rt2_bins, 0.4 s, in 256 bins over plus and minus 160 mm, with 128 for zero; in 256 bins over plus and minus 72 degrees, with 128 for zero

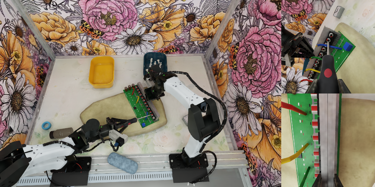R 324 -109 112, 10 32 -94, 40 -88 -26, 16. L 169 20 134, 40 -87 -28, -49 6 -87, 26. Camera -113 -39 919, 50 -3 -86, -3 -100 1

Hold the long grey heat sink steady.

0 128 128 128 128 128 128 255 128 128 128 128 128 128 255
